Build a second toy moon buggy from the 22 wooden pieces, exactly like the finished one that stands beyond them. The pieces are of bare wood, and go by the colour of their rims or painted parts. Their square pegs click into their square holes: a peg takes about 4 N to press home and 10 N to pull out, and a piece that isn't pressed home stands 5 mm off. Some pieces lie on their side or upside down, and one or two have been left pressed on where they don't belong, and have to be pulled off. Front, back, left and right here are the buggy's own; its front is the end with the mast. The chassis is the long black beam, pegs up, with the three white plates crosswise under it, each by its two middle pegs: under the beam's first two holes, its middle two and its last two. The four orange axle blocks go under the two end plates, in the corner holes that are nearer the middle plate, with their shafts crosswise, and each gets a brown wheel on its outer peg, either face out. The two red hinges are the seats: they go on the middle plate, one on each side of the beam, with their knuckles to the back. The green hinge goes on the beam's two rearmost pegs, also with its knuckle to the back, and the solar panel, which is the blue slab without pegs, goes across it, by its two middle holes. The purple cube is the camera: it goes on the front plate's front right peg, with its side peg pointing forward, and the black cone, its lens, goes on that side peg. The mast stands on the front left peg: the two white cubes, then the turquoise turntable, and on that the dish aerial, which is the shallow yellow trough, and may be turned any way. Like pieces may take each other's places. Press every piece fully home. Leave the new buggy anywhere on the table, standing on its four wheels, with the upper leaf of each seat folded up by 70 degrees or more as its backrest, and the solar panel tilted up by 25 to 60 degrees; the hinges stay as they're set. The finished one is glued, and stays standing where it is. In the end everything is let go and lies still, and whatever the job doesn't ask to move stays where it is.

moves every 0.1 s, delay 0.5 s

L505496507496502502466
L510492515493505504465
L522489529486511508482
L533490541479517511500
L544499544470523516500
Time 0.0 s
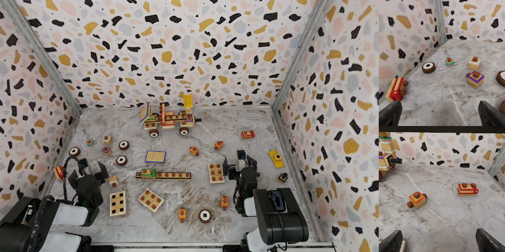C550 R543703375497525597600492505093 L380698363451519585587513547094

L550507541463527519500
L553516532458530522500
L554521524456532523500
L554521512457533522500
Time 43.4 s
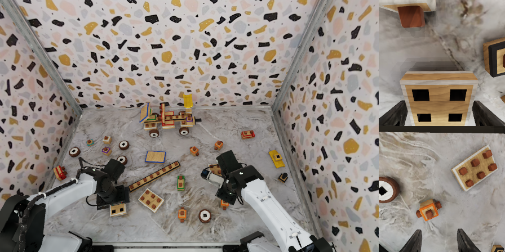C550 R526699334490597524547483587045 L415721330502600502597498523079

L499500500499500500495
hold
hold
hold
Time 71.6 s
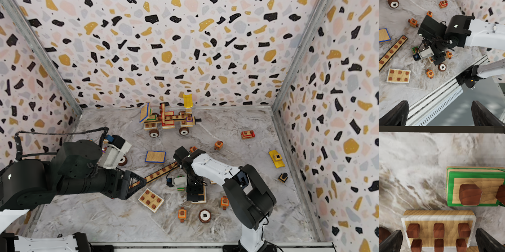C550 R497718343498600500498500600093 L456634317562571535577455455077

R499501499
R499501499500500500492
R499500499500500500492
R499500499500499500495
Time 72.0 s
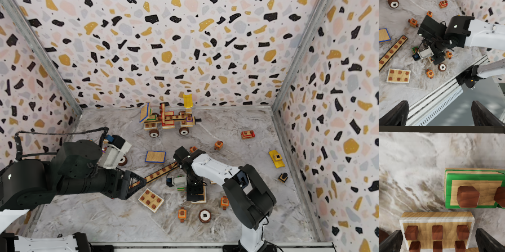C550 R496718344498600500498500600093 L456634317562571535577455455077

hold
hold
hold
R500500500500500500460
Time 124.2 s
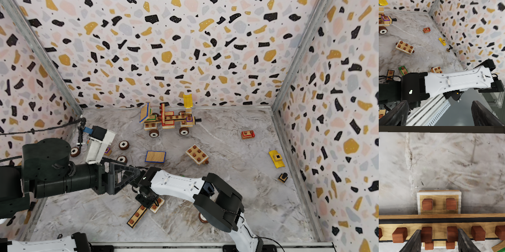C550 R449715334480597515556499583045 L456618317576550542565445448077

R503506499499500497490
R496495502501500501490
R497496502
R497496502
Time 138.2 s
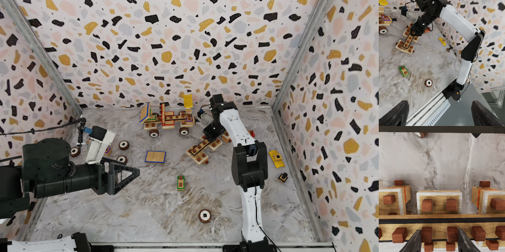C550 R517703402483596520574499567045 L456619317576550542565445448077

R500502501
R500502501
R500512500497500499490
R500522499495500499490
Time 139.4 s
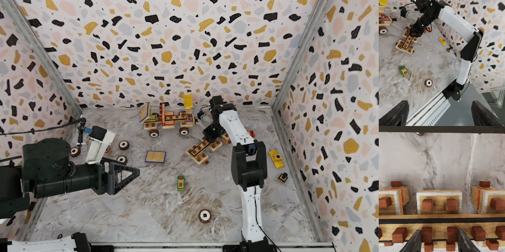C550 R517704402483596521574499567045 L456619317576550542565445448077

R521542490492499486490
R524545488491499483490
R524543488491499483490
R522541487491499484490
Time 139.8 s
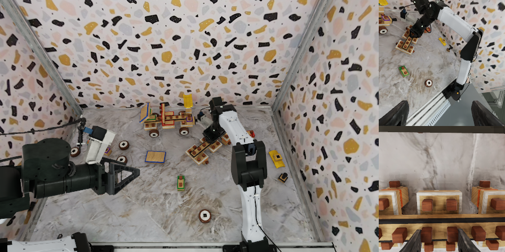C550 R517706402482596520574500567045 L456619317576550542565445448077

R515528491494499489490
R507515495497499494490
R503505498498500497490
R498495500500500500490
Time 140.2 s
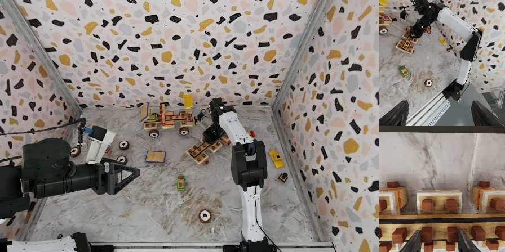C550 R517707402483596520574499567045 L456619317576550542565445448077

R499495500
R500495500
R500496500
R500496500
R500496500
R500496500
R500496500
R500496501
R500498501
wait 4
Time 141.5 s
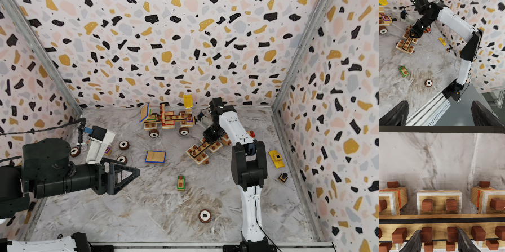C550 R517706402483597520574499567045 L456619317576550542565445448077

hold
R499502500
R499504500
R499504500
R499504500
R500504500500500500514
R500504500500500500511
R500504500500500500510
R501504499
R501505497
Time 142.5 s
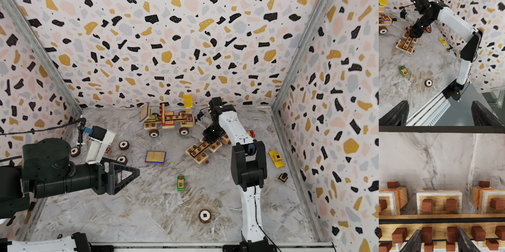C550 R517706402484597520574499567045 L456619317576550542565445448077

R501505497
R503495495
R504486493
R505465491
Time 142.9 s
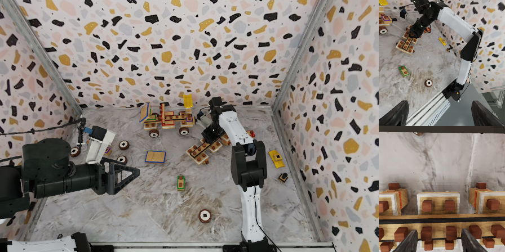C550 R517706403483596522574498567056 L456619317576550542565445448077

R506444492500501500500
R505445495499516502500
R504461491495531502500
R504484487491543503500
R502494488490549504500
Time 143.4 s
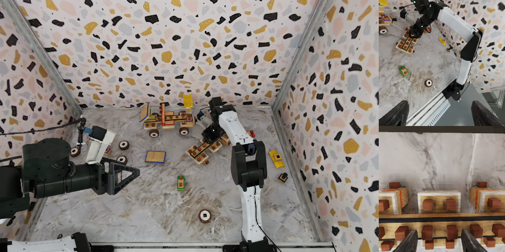C550 R517704402484597520574499567056 L456619317576550542565445448077

R501498492493551505482
R501496497495553505482
R502496499498554506491
R502496500499555506500
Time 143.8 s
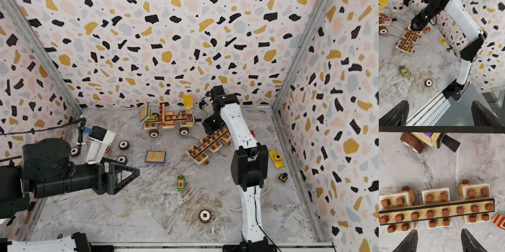C550 R517688403485596525586500550056 L456619317576550542565445448077

R501499501500555506500
R502500501501555506500
R502501502501552505500
R503503502501548505500
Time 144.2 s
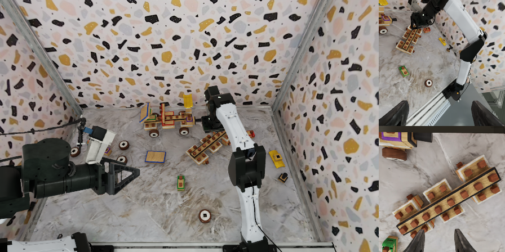C550 R515688401492597525600507504038 L456619317576550542565445448077

R504513503498538502500
R505525501494529499500
R506530501493518497500
R507530499493511496500
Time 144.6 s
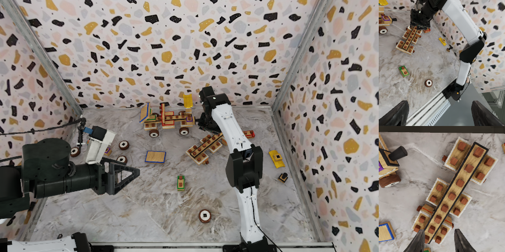C550 R513687400499596527589513456038 L456619317576550542565445448077

R506518499496506496500
R506512498497503496500
R506511498497502496500
R505511498497501496500
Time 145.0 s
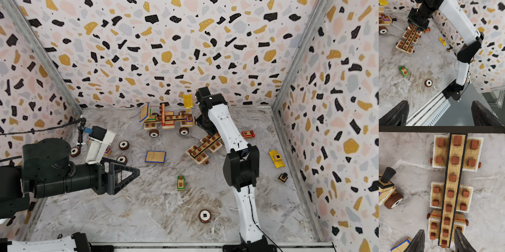C550 R513692401504597524570514430038 L456619317576550542565445448077

R505511498497501496500
R505511498497501496500
R505510498497501497500
R504508498497500498500
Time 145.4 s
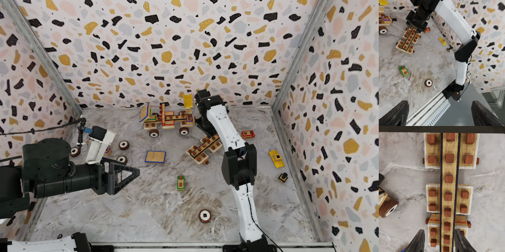C550 R513693402505597522567513427038 L456619317576550542565445448077

R502504498
R502501498
hold
R501498500
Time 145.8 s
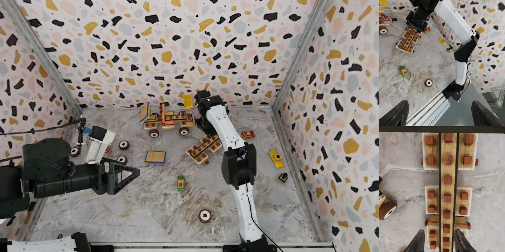C550 R514695402507597522567511427038 L456619317576550542565445448077

hold
R502504501499500499500
R503510502498500499500
R506519503495500498500
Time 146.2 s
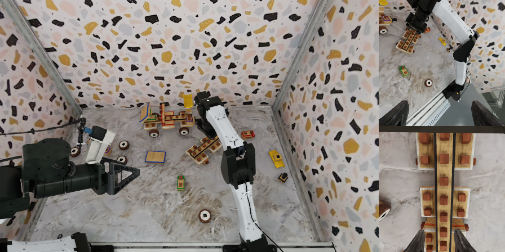C550 R514697401508598519567509426038 L456619317576550542565445448077

R507526504494500498500
R506523504494500498500
R506514505497500499500
R505502506
R503495505
R502494505
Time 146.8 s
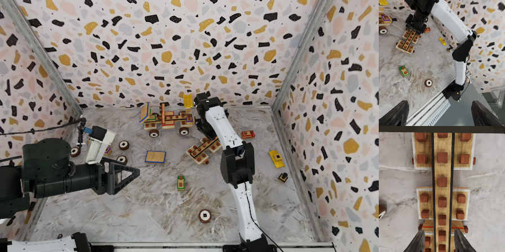C550 R515702401510598514567504426038 L456619317576550542565445448077

R502494505
R502494505
R502494505
R502494505
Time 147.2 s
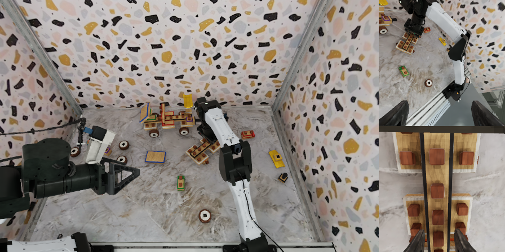C550 R516707401512599510567500426038 L456619317576550542565445448077

R501496503
R500498501
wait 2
R499503500
R499505500499500499500
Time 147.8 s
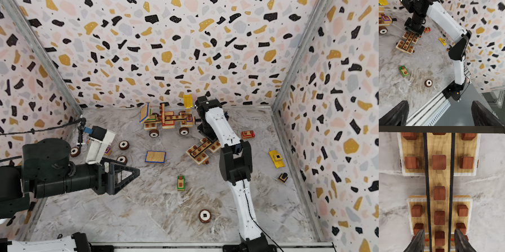C550 R516705402511599512567502426038 L456619317576550542565445448077

R500508500
R500510500498500499500
R500512499
R500514499497500499500
R499512500
R500513500
R500510500499500500500
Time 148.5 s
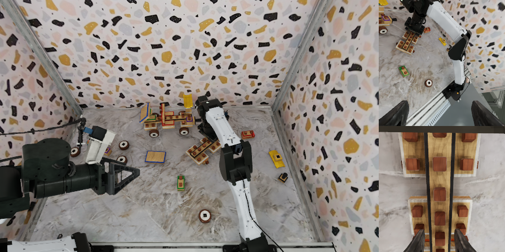C550 R516706402511599512567501426038 L456619317576550542565445448077

R499506501
R499505500
R500504499
R500504498
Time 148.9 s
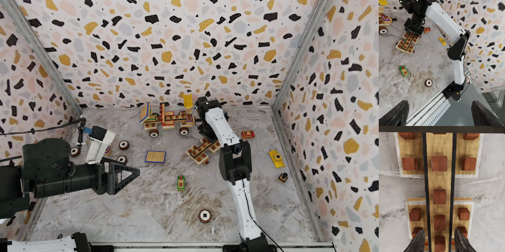C550 R516709402512599510567499426038 L456619317576550542565445448077

R500504498
R500504498
R500502498
R500500499501500501462
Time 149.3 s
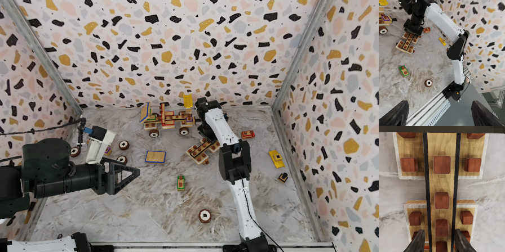C550 R516709403512599510567500426038 L456619317576550542565445448077

R500499500501500501462
R499498500501500501470
R499498500501500501470
R499498500500500501470
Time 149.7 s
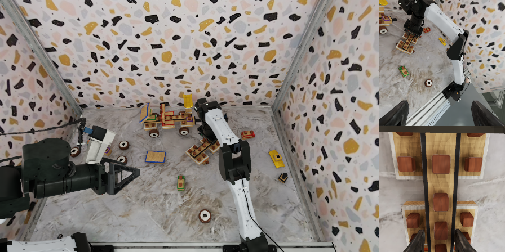C550 R516710402512599509567499426038 L456619317576550542565445448077

R499498500
R499498500
R499498500
R499498500
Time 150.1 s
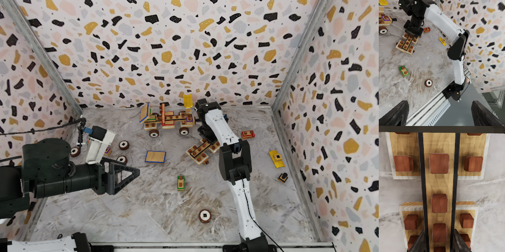C550 R516711402512599510567499426031 L456619317576550542565445448077

R499498500
R499498500
R499498501
R499498501
R499487503504500502490 L499504510500497503500
R498476505508500502490 L499507520499494505500
R497452508515500504490 L495515540498489511500
R496429510522500506490 L491519554497484515500
R497402512530500508490 L483527566494481518500
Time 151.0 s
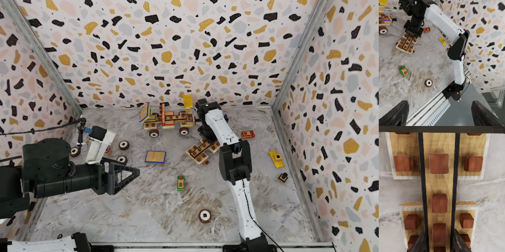C550 R516711402511599510567499426031 L456619317576550542565445448077

R497387513535500509490 L476533570492480520500
R487388513538500516490 L465537569491480520500
R478396513539499523490 L459536564491481520500
R460418511536494532490 L453539559489482519500
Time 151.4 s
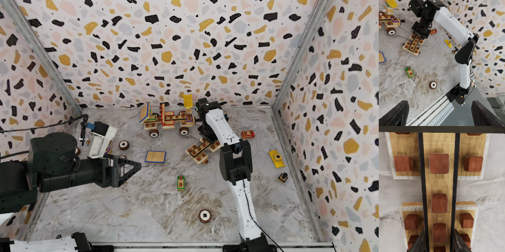C550 R516706402509599514567504426031 L455622327567556549574450456077

R445430514535490540490 L450541556488483518500
R434442509533484546490 L446544550487483517500
R428445504533480549490 L444546545486484516500
R427446488532473551490 L445546538486486514500
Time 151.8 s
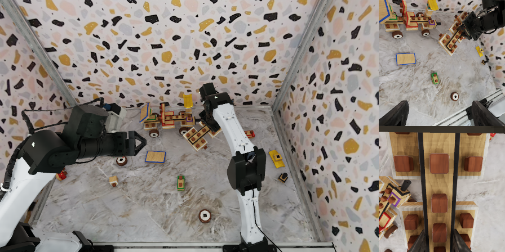C550 R514674403496590544565535433031 L448634352541573555591463481077

R427441474533468552490 L446546533486488512500
R433447456533463550490 L451545525487490510500
R439452441533459548490 L456545520488491509500
R452469430533458542490 L465546514489493507500
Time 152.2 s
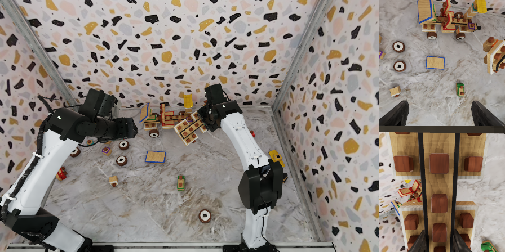C550 R502669400464574556551566446031 L433649371517585550597478504077

R462485421533458538490 L470550511490494506500
R474499421532462532490 L479561506491496505500
R482509422531465527490 L485570504492498504500
R489513432529471522490 L490574499494499503500
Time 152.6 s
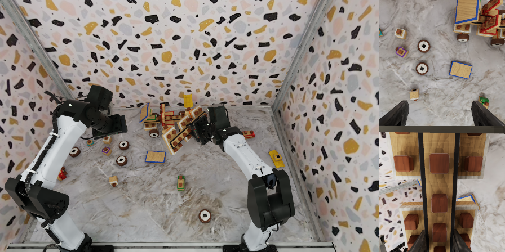C550 R487673389427547550530588462031 L417663382503592540597488519077

R493520442526477518490 L492572497496499502500
R496517455523483513490 L493561496
R497505468521488511490 L494549497500499502500
R496482482522492510490 L494533500
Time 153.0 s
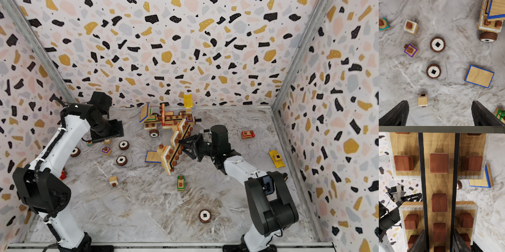C550 R480681373408522532515596475031 L410681384497595530597495524077

R495472490521495509490 L494524501
R496474491517496507490 L494515501
R497481491513497505490 L494510499
R497485491511497504490 L494506498498498502500
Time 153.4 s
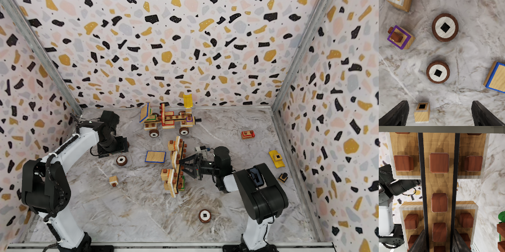C550 R480696359402512518509598481031 L409703380496597524597498524077

R497486492510497504490 L494507495497498502500
R497486493510497504490 L493507493496498502500
R498487496509498503490 L494507493496498502500
R500489499508500503490 L495507494496499501500
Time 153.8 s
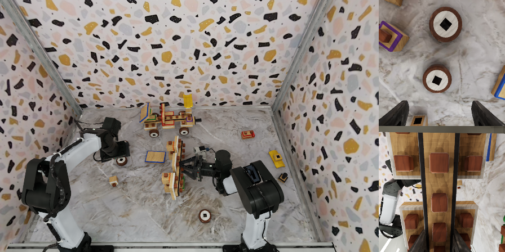C550 R480693359402506517505599491031 L409707381497596528597496524077

R500492500506501502490 L497506494497499501500
R500494501504501501490 L499504495
R500497501 L500501496
R500499502
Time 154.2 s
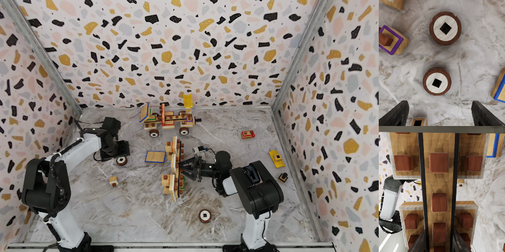C550 R479691357401504514503600495031 L408707382496596528597497524077

hold
R500499502
R500499502
R500499502
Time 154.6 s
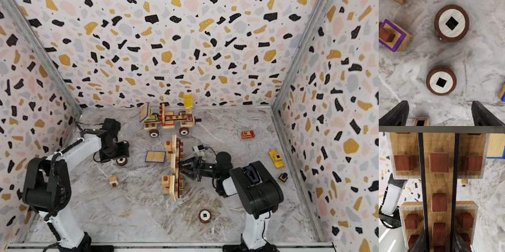C550 R479689356401502514502600499031 L408709380495597525597499525077

R500499502
hold
hold
hold
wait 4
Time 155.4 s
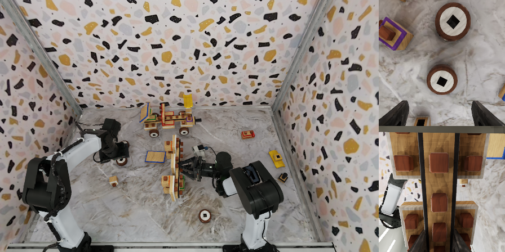C550 R479689357401502514502600500031 L407709380495597525597499525077

hold
hold
hold
hold
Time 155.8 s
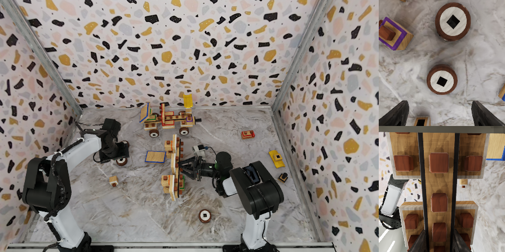C550 R479689357401502515502600500031 L407709380495597525597499525077

L500506503500502500500
L500514505500503500500
L500523507500504500500
L500531510500504500500
L500533510499504500500
L500531510500503499500
L499523510
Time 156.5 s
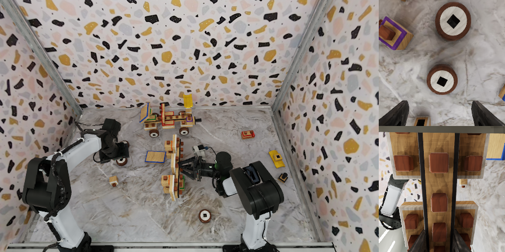C550 R479689357401502515502600499031 L407710380495597525597499525077

L499518509
L499513508
L500511505
L500510503499502499490
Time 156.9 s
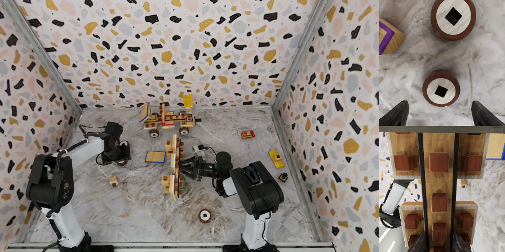C550 R479689357401502515502600499031 L408717381494597524597500523077

L500510502498501499490
L500510502498501499495
L500510502
L500507502
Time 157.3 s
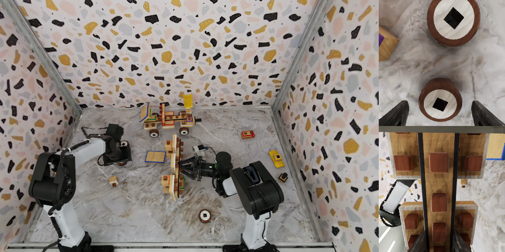C550 R479689357401502515502600499031 L407720383495596527597499523077

L500502503
L500499503501501499492
L501498502501501500492
L500498502501500500495
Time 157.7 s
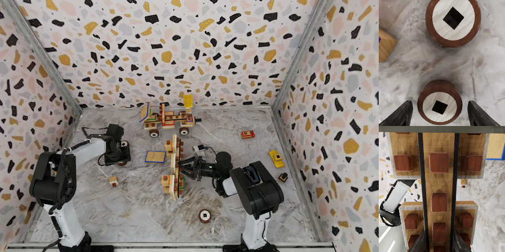C550 R479689357401502515502600499031 L407722383495597525598499522068

hold
hold
hold
L500499501500500500460
